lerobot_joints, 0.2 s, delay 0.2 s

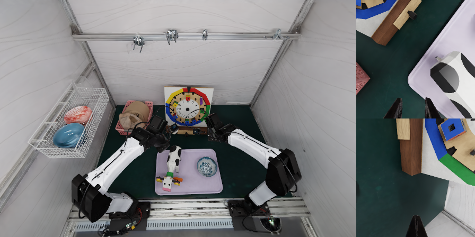R joints 35 92 71 -34 23 -63, 382 -147 159, 64 -5 -77, 77 -5 64, 0. L joints -32 78 73 -54 -1 25, 280 129 205, 42 -25 -87, -77 -61 -20, 25. Camera -121 64 881, 64 -1 -77, -2 -100 0
{"right_j1.pos": 35.3, "right_j2.pos": 92.3, "right_j3.pos": 70.9, "right_j4.pos": -34.3, "right_j5.pos": 23.3, "right_j6.pos": -63.5, "right_grip.pos": 0, "left_j1.pos": -31.6, "left_j2.pos": 77.8, "left_j3.pos": 72.8, "left_j4.pos": -54.2, "left_j5.pos": -1.3, "left_j6.pos": 24.5, "left_grip.pos": 28}

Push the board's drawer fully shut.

{"right_j1.pos": 35.1, "right_j2.pos": 92.2, "right_j3.pos": 70.5, "right_j4.pos": -33.8, "right_j5.pos": 23.1, "right_j6.pos": -63.5, "right_grip.pos": 44, "left_j1.pos": -30.1, "left_j2.pos": 76.5, "left_j3.pos": 72.0, "left_j4.pos": -53.8, "left_j5.pos": -0.3, "left_j6.pos": 24.2, "left_grip.pos": 72}
